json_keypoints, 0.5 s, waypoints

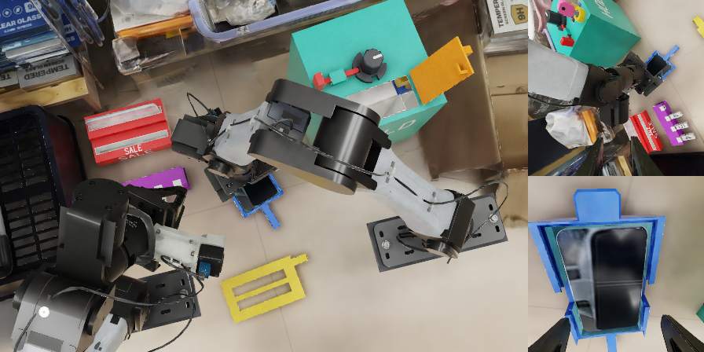R 188 18 49, -3 -10 -99, 29 -95 9, 83. L 121 126 344, 40 -55 -73, -66 38 -65, 26. Camera -8 36 1157, 16 -4 -99, -23 -97 0
{"right": {"points": [191.0, 29.6, 168.0, 172.5, 66.8, 44.2, 202.9, -31.4, 53.1]}, "left": {"points": [72.9, 191.7, 432.4, 106.1, 134.6, 329.5, 136.7, 117.2, 359.5]}}

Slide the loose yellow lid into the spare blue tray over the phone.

{"right": {"points": [164.1, 21.7, 184.9, 139.9, 62.7, 63.3, 190.8, -26.7, 66.6]}, "left": {"points": [72.9, 191.6, 432.4, 105.9, 134.5, 329.5, 136.6, 117.2, 359.3]}}
